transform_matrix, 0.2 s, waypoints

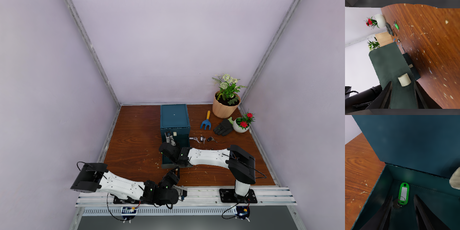R 278 91 118, 78 24 -58, 31 -95 1, 37. L 113 49 110, 81 -47 -35, -11 46 -88, 45. Camera -115 65 867, 65 0 -76, 0 -100 -1
right matrix: 0.548 0.310 0.777 0.278 0.191 -0.951 0.244 0.091 0.815 0.015 -0.580 0.118; gripper: 0.037
left matrix: -0.574 -0.107 0.812 0.113 -0.751 0.465 -0.470 0.049 -0.327 -0.879 -0.347 0.110; gripper: 0.045

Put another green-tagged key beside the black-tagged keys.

right matrix: 0.549 0.310 0.776 0.277 0.197 -0.950 0.240 0.089 0.812 0.021 -0.583 0.116
left matrix: -0.571 -0.106 0.814 0.113 -0.749 0.473 -0.464 0.050 -0.336 -0.875 -0.349 0.109; gripper: 0.046
